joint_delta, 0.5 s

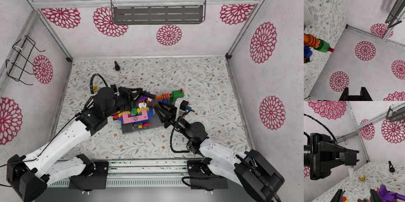R joints 40 67 13 67 -9 24, 242 -60 273, 63 74 24, 77 -53 -36, 30. L joints -38 71 53 1 10 -104, 305 25 293, 63 -72 -29, 40 -2 92, 16. Camera -42 -35 905, 44 1 -90, -1 -100 -2

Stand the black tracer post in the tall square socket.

R509536535534514503501 L500500500500500500484
